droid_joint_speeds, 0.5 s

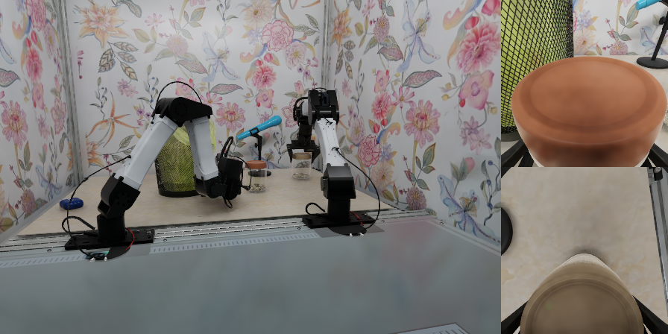R joints -11 136 125 -56 0 0, 548 -403 85, 38 -6 -92, -17 -98 0, 95. L joints -62 127 48 63 -66 -15, 331 6 49, 99 9 -12, 9 -100 -2, 95. Camera -796 123 331, 96 -20 -19, -21 -98 0

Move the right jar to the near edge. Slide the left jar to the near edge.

[0.00, 0.10, 0.15, -0.08, 0.00, 0.00, 0.00, 0.01, 0.01, 0.01, 0.02, 0.01, 0.02, 0.00]
